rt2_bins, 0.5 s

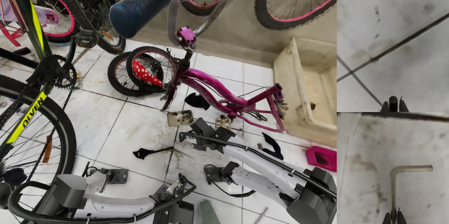R 175 -161 54, 16 15 -98, 97 -21 13, 6. L -81 -7 50, -3 -11 -99, -74 -67 9, 10. Camera 50 -2 715, 42 -2 -91, -2 -100 1

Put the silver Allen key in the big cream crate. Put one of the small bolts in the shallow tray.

0 128 128 130 129 127 127 255 128 129 127 128 128 128 255
